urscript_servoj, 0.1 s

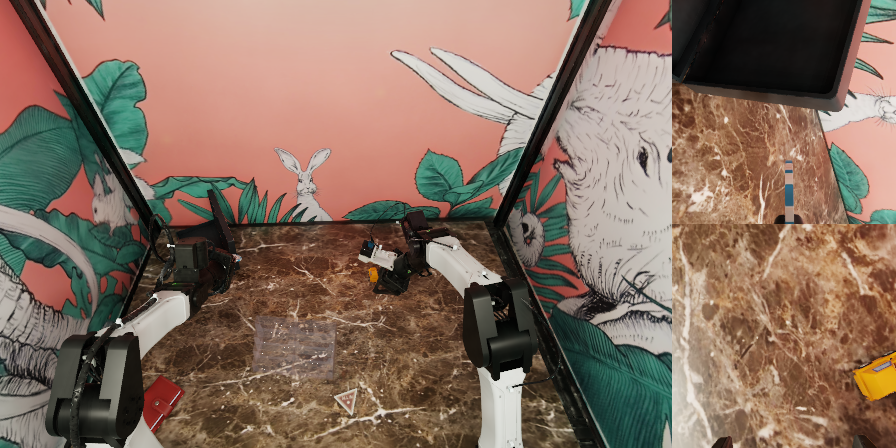R joints 11 122 99 -50 -29 -53, 450 -135 93, 16 52 -84, 93 -36 -5, 55. L joints -3 99 63 2 8 -74, 490 254 150, 81 -18 -56, 50 -29 81, 2. Camera -91 -18 893, 69 0 -73, -2 -100 -2
servoj([0.1965, 2.1378, 1.7310, -0.8774, -0.5010, -0.9264]) # right
rq_move(104) # right
servoj([-0.0546, 1.7288, 1.0946, 0.0339, 0.1407, -1.2993]) # left
rq_move(250) # left

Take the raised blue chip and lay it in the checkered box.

servoj([0.1874, 2.0667, 1.6398, -0.7191, -0.3903, -0.7526]) # right
rq_move(101) # right
servoj([-0.0150, 1.8105, 1.1698, -0.0401, 0.0499, -1.4035]) # left
rq_move(255) # left
